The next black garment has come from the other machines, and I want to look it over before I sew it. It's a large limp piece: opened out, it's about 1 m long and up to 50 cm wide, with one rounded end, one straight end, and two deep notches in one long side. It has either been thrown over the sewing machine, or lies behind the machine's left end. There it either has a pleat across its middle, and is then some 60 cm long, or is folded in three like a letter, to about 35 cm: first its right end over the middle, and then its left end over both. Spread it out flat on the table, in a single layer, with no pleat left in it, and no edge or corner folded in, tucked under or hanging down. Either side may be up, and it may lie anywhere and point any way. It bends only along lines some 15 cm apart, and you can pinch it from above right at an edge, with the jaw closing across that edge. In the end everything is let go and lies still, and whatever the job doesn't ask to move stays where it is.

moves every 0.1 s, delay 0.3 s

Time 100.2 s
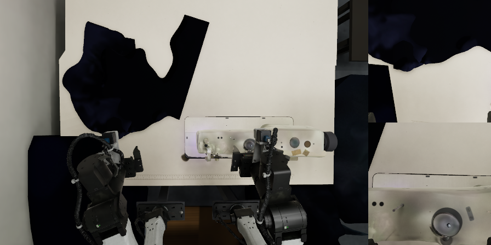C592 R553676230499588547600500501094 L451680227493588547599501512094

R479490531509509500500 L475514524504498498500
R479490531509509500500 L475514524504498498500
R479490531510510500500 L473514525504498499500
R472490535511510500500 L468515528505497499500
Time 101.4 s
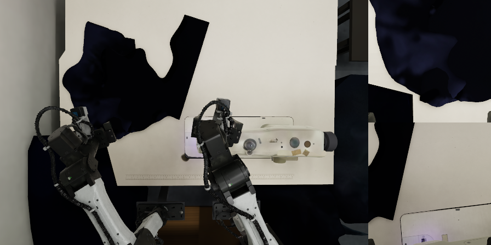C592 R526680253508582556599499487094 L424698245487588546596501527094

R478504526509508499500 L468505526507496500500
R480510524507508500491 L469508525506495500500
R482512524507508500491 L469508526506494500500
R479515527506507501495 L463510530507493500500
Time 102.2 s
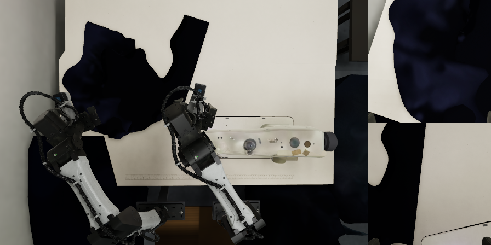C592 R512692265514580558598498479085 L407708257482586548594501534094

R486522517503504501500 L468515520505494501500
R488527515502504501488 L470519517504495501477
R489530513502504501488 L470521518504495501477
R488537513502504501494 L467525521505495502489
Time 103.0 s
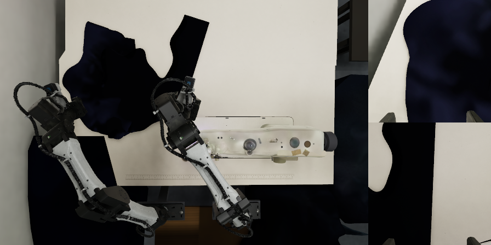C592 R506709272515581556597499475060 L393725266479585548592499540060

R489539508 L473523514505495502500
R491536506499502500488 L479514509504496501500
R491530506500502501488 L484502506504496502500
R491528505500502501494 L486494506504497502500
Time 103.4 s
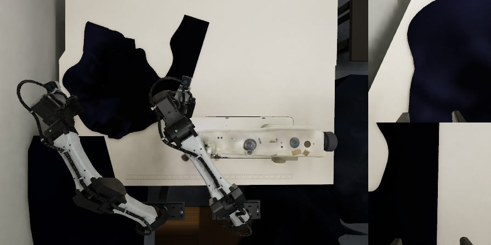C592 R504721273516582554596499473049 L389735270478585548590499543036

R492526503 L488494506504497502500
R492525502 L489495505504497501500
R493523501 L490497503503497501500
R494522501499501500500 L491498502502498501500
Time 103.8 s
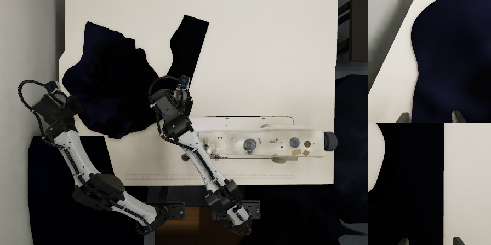C592 R503727275516582554596500472037 L387736270477584549590499544036

R495521500 L493501501
R495521499498502500500 L496503500
R495521499 L500503500
R496519499 L501502500
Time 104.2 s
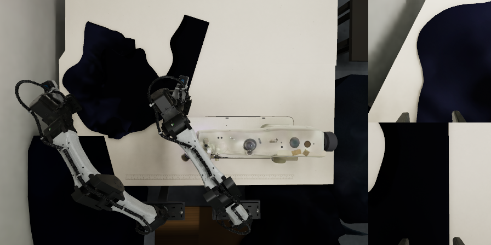C592 R502730276516582554596500472037 L385734271475582551589499545036

R496514500
R495509500
R495508500
R496508500
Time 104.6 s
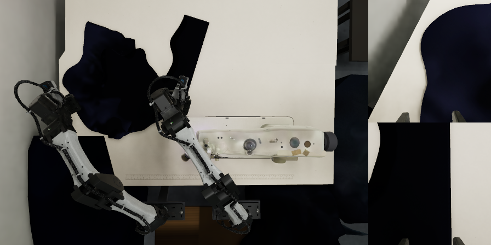C592 R502734276516583553596499472037 L384735271475583550589499546036

R496508500
R496507500
R498504500
hold
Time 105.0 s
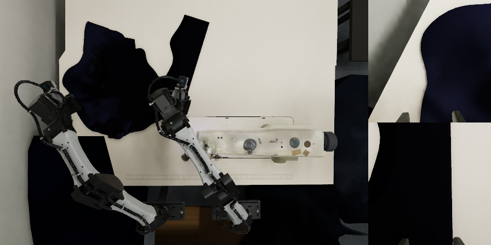C592 R501735276516583553596500471037 L384735271475583550589499546036

R500496502
R500496502
R501496502
R501496502
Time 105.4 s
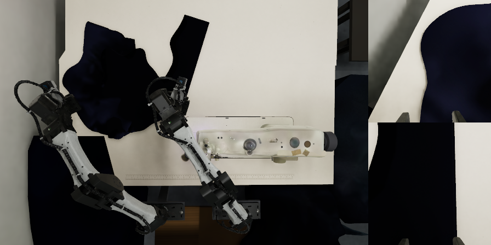C592 R501737275516584552596499471037 L384735271475583550589499546036

R501496502
R501497502
R501497501
R501498501
R501498501
R501498501 L498511499
L496520498
L494526497
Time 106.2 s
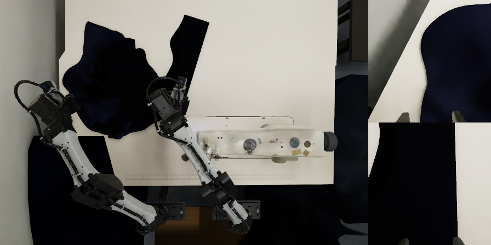C592 R500736276516584553596500471037 L384735271475583550589499546036

L495528495
L496527493
L497523494
L498519495
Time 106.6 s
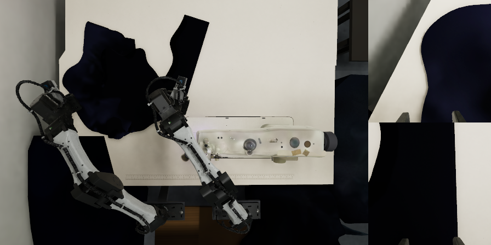C592 R500736276516583553596500471037 L383739272474582551589499546036

L499516495
L499516495
L500517494
L500519494
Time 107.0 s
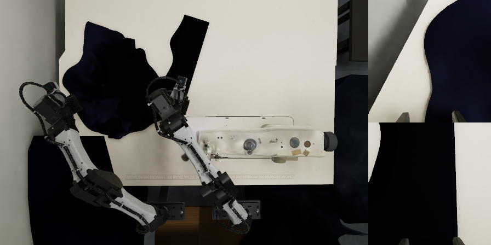C592 R500736276516583553596500471037 L382743271474582551588499547036

L501519494
L501516494
L501515493
L502515492
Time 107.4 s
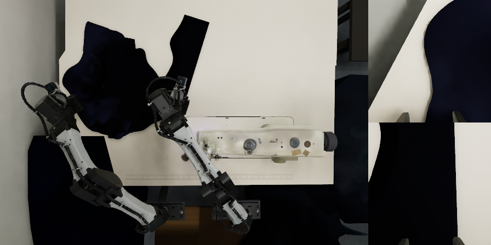C592 R500736276516583553596500471037 L382745272473582551589500547036

L502515492
L502515492498500498500
L502514492498500498500
L503513491497500497500
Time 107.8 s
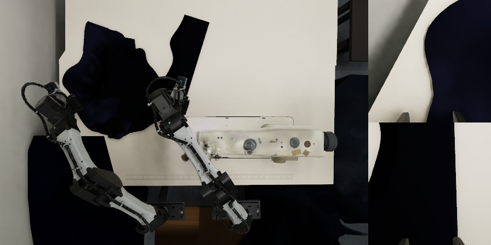C592 R500736276516583553596500471037 L382745272473581552589500546036

L503512491496500497500
L504512491496500497500
L504511491496500497500
L504511491496500497500
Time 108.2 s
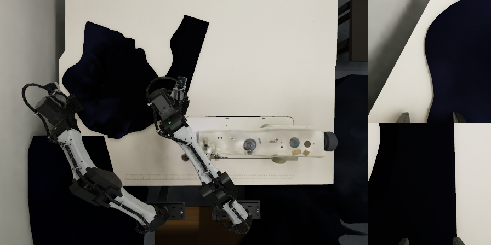C592 R500736276516583553596500471037 L381746272473580554589499546036

L504510491495499498500
L504511491495499498500
L504510492495499498500
L504510492496500498500
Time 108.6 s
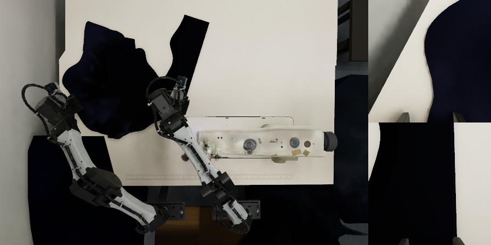C592 R500736276516583553596500471037 L381746272473580554589498546036

L504510492496499498500
L504509492496499498500
L504510492495499498500
L504509492495499498500
L504509492495499498500
L504509492495499498500
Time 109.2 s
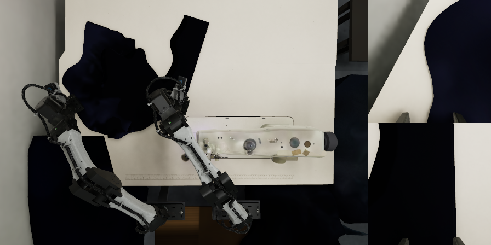C592 R501736276517583553596500471037 L381746273473579555589498546036

L504509492495499498500
L503509492495499498500
L504509492495499498500
L504510492495499498500
L504511492495499498500
L504511492495499498464
L504510492496499498464
L503513490494499498486
L507514492494499497491
L507513492495499497491
L506512493495499497492
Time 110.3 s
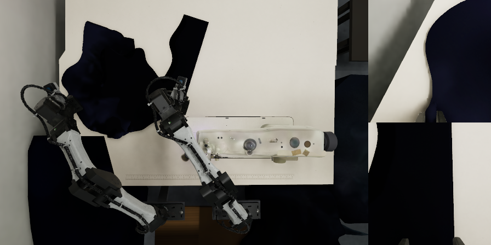C592 R501736276517583553596500471037 L380745273473578556589499545009

L506512493495499497491
L506511493495499497492
L506510494495499497492
L505510494496499497492
L505510494496499497492
L505509494496499497492
L505509495496499497492
L505510495496499497492
L505509495496499497492
L505509495496499497492
L505509495496499497492
L505509495496499497492
L505509495496499497492
L505509495496499497492
L501502497496499497492
L498495499496499497492
L493494499497499498492
L489494498
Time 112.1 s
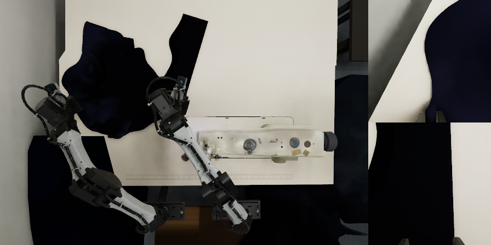C592 R501736276517583553596500471037 L381746272473580554589499545009

L486494498
L486494498
L483494498
L481494498503499502492
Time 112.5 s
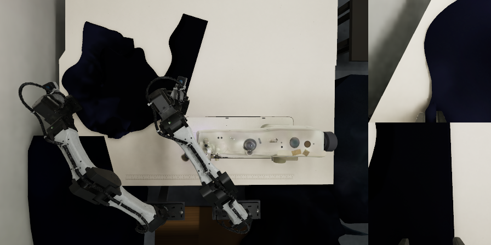C592 R501736276517583553596500471037 L380745272476582551589498545009

L478494498503499502492
L476493497504499503492
L475493497504499503492
L478494497504498503492
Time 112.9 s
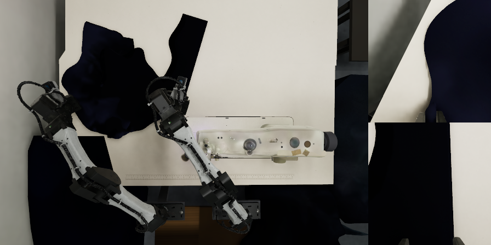C592 R501736276517583553596500471037 L380745272477583550589498545009

L480493498504498503492
L482494498504498503492
L482493498504498503492
L482493498504498503492
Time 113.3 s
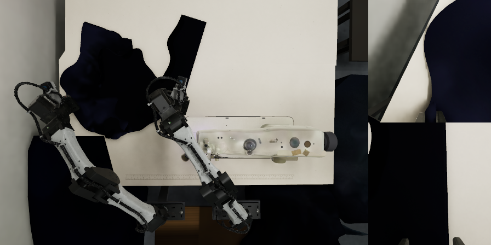C592 R501736276517583553596500471037 L378745272477583551590498544009

L482493498504498503492
L483493499503498503492
L486494501503499503492
L491494503503499503492
L497495505
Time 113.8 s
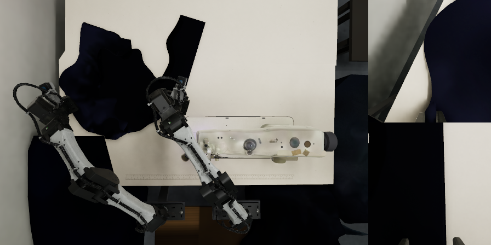C592 R501736276517583553596500471037 L376745271476583551589498545009

L499494506
L500494506
L501494505
L500494505
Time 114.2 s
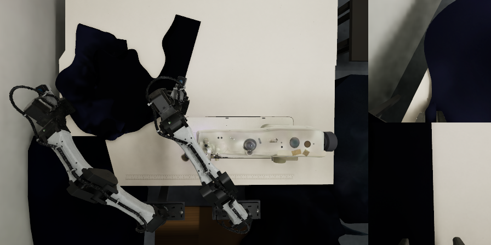C592 R501736276517583553596500471037 L374745270475582551589498546009

L500494505
L501494505
L500494505
L501494504
L501494504
L502495503
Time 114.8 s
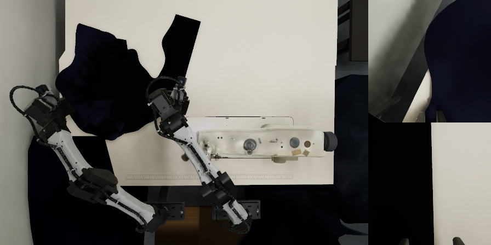C592 R501736276517583553596500471037 L374746270475582551589498546009

L502494503
L502494503
L502494502
L501495502
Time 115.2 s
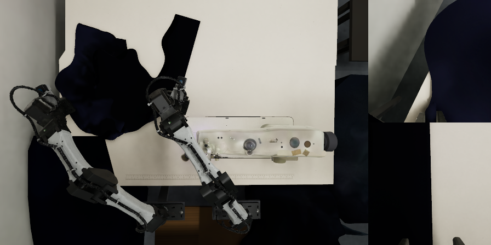C592 R501736276517583553596500471037 L373746270474582552589499546009

L501495501
L500495501
L500495501
L500495501
L500495501
L500495500
L500495500
L500495500
L500496500
L500496500
L500496500
R499511500500499500500 L500496501
R498520500501498500500 L500496501
R498527501 L500496501
R498530500501497499500 L500496500
R497527502501497500500 L500497500
R497526501 L500497500
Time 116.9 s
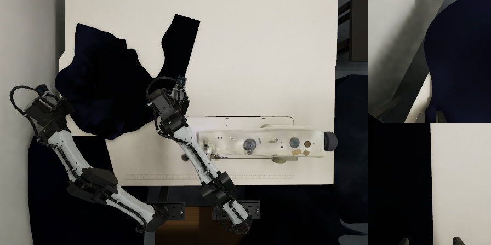C592 R501738276516583553596500471037 L373746270474581552589499546009

R498526500 L500498501
R499524499 L500498501
R499524499
R500525498 L500498500
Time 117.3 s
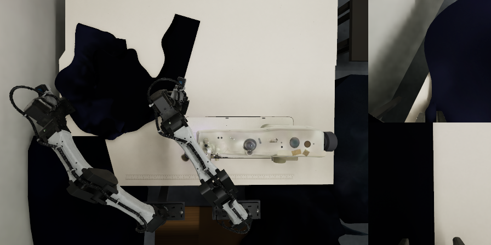C592 R500742276515582555596501472037 L373745270474581552589499547009

R500527497
R500527497
R500524497
R500520497
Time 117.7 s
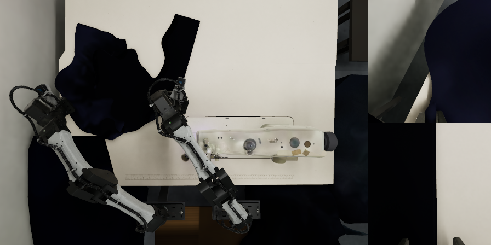C592 R500744277515582555596501472037 L373745270474581552588499547009

R500517497
R501517496
R501517496
R501515496
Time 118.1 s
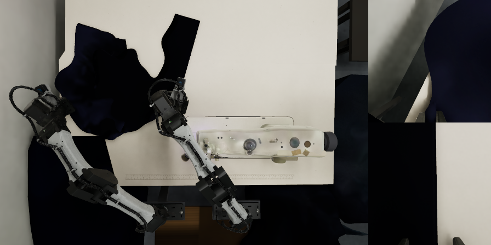C592 R500745277515582555596501472037 L373745270474581552588499547009

R500511498
R500510497
R501510496
R501509496
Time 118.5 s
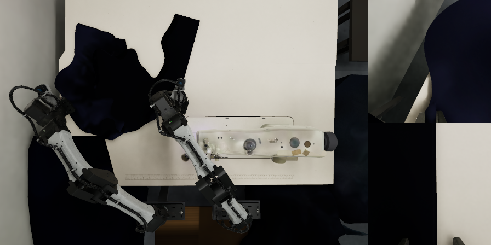C592 R500747277515582556596501473037 L373745270474582552588499547009

R501509496
R501508496
R501508496
R501507496
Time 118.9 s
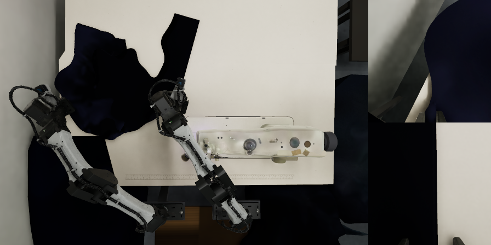C592 R500748277514581556596502473037 L373745270474582551588499547009

R501507496
R501507496
R501507496
R501507496
R501507496
R501507496
R501507496
R501509496
R501510496
R501510496498500499464
R501510496498500499464
R505512493496500498485
R503512491495499499492
R503511491495500499492
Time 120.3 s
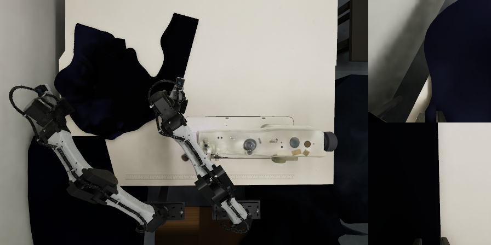C592 R499747278515580559596502473009 L373745269473581551588500548009

R502509492495500499492
R502510492495500499492
R502510492495500499492
R502509492495500499492
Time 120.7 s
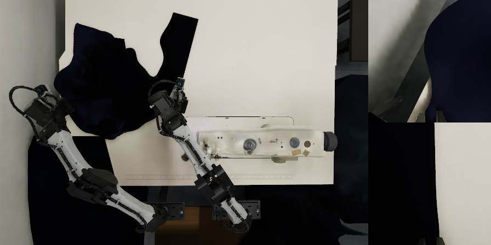C592 R499748278515579559596501473009 L373745269473581551588500548009

R502509492495500499492
R502509492495500499492
R502509492495500500492
R502510492495500500492
R502509492495500499492
R502509492495500500492
R502509492495500500492
R502509492495500500492
R503509492495500500492
R502509492495500500492
R503494494497500499492 L501497501500499499492
R504479497499499498492 L501494501501498499492
R504465499501498498492 L500491501501497500492
R504461499 L500491500501496500492
R507448500503498498492 L500488501501497500492
R511433501505498498492 L500486501501497500492
R514420502507498498492 L500483501502497501492
R511422504508498499492 L498484502502497501492
R508427505508498500492 L496485504503496502492
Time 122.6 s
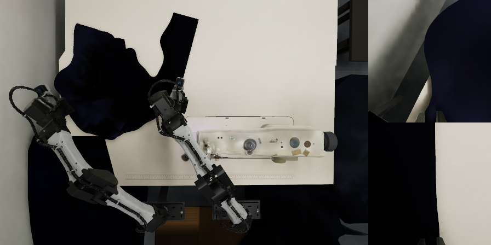C592 R500747278516580558597499474009 L373745269473582551588499548009

R508432506509498500492 L494484505503496503492
R514425507510498499492 L494482506504497504492
R514426508510498499492 L493481506504497504492
R513428507510498500492 L493482506504497505492
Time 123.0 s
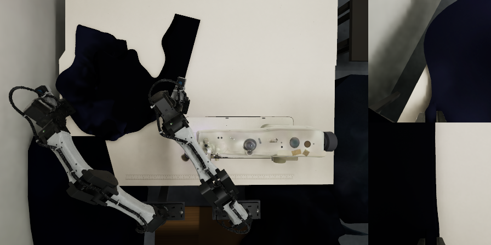C592 R501742277516580558597499475009 L375744268476583550588497548009

R519421508511498499492 L492480507504497505492
R518428507510498499492 L491480507504497506492
R517431507509498499492 L490480507504497506492
R522423508511498498492 L488478507504497507492
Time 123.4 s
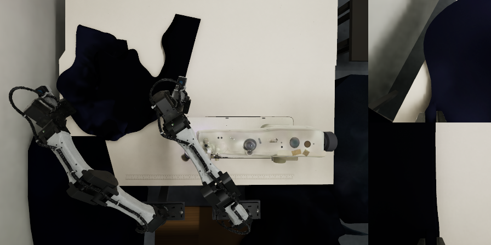C592 R502737278515579559597499476009 L376744268477584550588496548009

R521427507510499498492 L487478507504497508492
R521430506510500498492 L487478507504497508492
R521431506510501499492 L486477507504497508492
R529425509511501498492 L487476507504497508492
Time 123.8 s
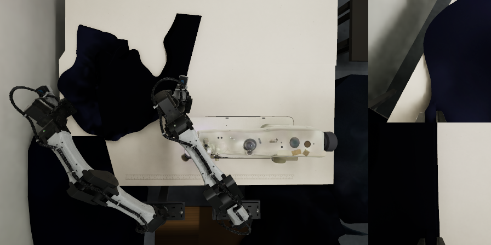C592 R503733278514578560598499479009 L377744268478584550587495548009

R528426509512501499492 L487476507504497508492
R526427509512502500492 L487476506504497508492
R521432508512503500492 L486477506504497508492
R525426510513503501492 L488476507504497508492
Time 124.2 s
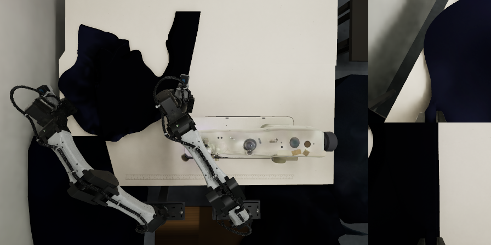C592 R506730279514579560598497481009 L377744269478584550588495548009

R522427510514503501492 L488478507504497507492
R521427510514503502492 L488479506504497507492
R517429509514503502492 L488479506504497507492
R523421510515503502492 L489477508504497507492
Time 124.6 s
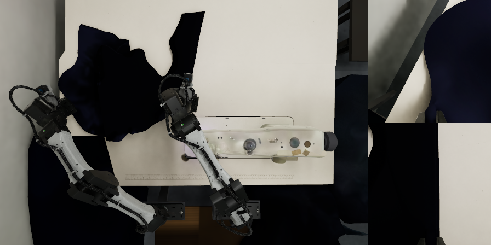C592 R510728279515579559598495482009 L377742269477583550588495548009

R522423510515503503492 L490478508504497507492
R521424510515504503492 L489478507504497507492
R517427509516504503492 L489478507504497507492
R515428509515504503492 L490478508504497507492
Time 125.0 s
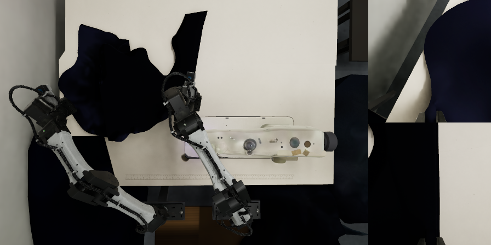C592 R512726280516579559598493483009 L377742269477583550588495548009

R513429509515503503492 L490479507504497507492
R513429509516504504492 L490480507504497507492
R512429509516504504492 L490480507504497507492
R511429509516504505492 L490481507504497507492
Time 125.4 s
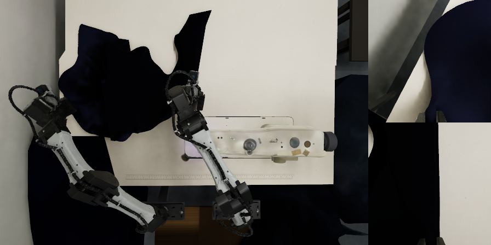C592 R514725280516579559598492484009 L377742269477583551588495548009

R511429509516504505492 L490483506503497507492
R511429509516504505492 L490486505503496506492
R523425512516503504492 L492490505502497505492
R533427513515502502492 L494493504502497503492
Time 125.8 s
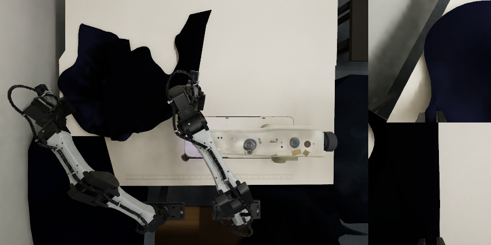C592 R515724280516579559598492484009 L377739270476582552588496547009

R539435514512501501492 L497494503501497502492
R531449512510500500492 L498494502501497502492
R528458511508499500492 L500494503
R525460510507497501492 L502494504
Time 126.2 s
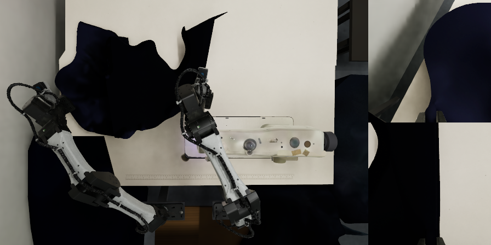C592 R524710283517574565598495480009 L377737271473581553588498548009

R527457511507495501492 L503495505
R520456509508494502492 L503498504
R520459509508494502492 L504499505
R520463510507494502492 L506500505
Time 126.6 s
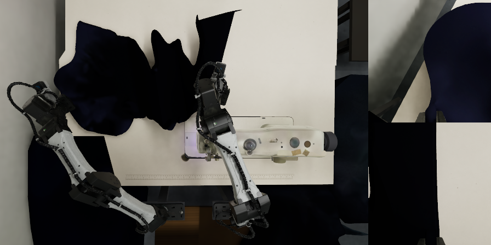C592 R538707286522573565597492476009 L377735272471580553588500548009

R525466512507494502492 L508501506
R517468511507494502492 L507501505502498498492
R518472512507494502492 L508502506502498497492
R518475514506493502492 L508503506501498497492
